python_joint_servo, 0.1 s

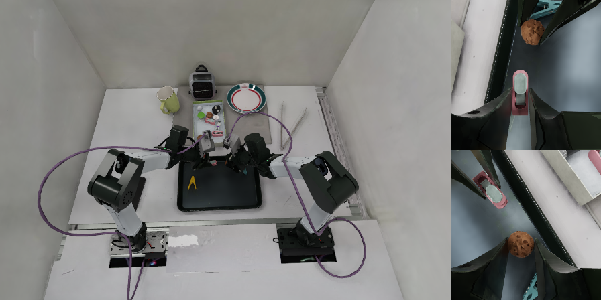R joints 34 95 41 18 -22 -15, 306 -37 60, 41 72 -56, 86 -50 -1, 30. L joints -27 100 48 7 45 35, 307 45 60, 14 -84 -52, -98 -18 2, 17. Camera -160 4 969, 50 -2 -87, -3 -100 1
right.servo_j([0.591, 1.662, 0.709, 0.323, -0.376, -0.265])
right.gripper.move(0.030)
left.servo_j([-0.465, 1.744, 0.840, 0.114, 0.787, 0.606])
left.gripper.move(0.017)

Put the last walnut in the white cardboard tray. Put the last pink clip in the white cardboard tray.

right.servo_j([0.612, 1.649, 0.832, 0.222, -0.225, -0.155])
right.gripper.move(0.014)
left.servo_j([-0.429, 1.734, 0.974, 0.006, 0.716, 0.539])
left.gripper.move(0.000)
